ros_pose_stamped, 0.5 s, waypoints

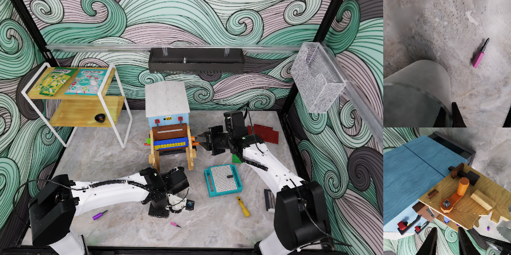R 388 -97 211, 47 66 -58, -70 -12 -71, 26. L 174 45 70, 11 1 -99, -99 10 -11, 7. Camera -124 -68 885, 65 1 -76, 1 -100 0
right_pose: {position: {x: 0.3878, y: -0.0971, z: 0.2106}, orientation: {x: -0.749, y: 0.479, z: -0.024, w: 0.458}}
right_gripper: {position: 0.0260}
left_pose: {position: {x: 0.1738, y: 0.0451, z: 0.0702}, orientation: {x: -0.668, y: 0.742, z: -0.033, w: 0.048}}
left_gripper: {position: 0.0073}

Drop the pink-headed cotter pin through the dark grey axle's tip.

right_pose: {position: {x: 0.3878, y: -0.0973, z: 0.2105}, orientation: {x: -0.749, y: 0.479, z: -0.024, w: 0.458}}
right_gripper: {position: 0.0256}
left_pose: {position: {x: 0.1752, y: 0.0427, z: 0.1053}, orientation: {x: -0.668, y: 0.741, z: -0.044, w: 0.046}}
left_gripper: {position: 0.0000}
